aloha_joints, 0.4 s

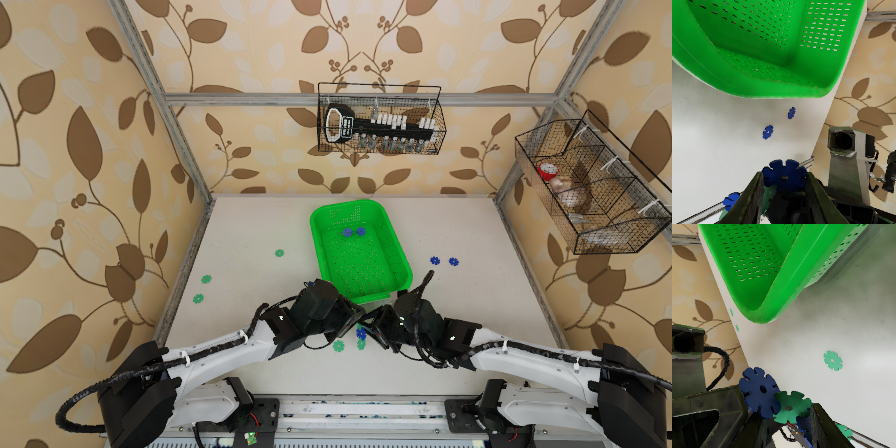R joints 56 68 33 -3 -5 90, 181 -7 126, 36 71 -61, -34 -50 -79, 31. L joints -51 69 36 -4 10 -87, 202 10 138, 36 -71 -60, 34 -50 80, 31. Camera -114 63 882, 64 0 -77, 0 -100 0
[-0.896, 1.209, 0.633, -0.071, 0.167, -1.515, 0.33, 0.985, 1.190, 0.581, -0.044, -0.086, 1.574, 0.33]

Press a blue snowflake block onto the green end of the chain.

[-0.890, 1.212, 0.645, -0.070, 0.161, -1.505, 0.45, 0.986, 1.187, 0.578, -0.041, -0.085, 1.577, 0.21]
